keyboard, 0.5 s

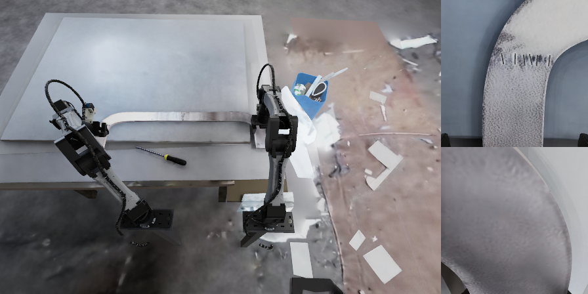R 217 958 596, -1 99 -15, 100 1 3, 59. L -550 922 561, 0 93 37, 100 -1 2, 93. Camera 989, 2 88 47, 100 -2 0

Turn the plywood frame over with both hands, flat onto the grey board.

R> x40 L> a1 r8 w9 k8 e1
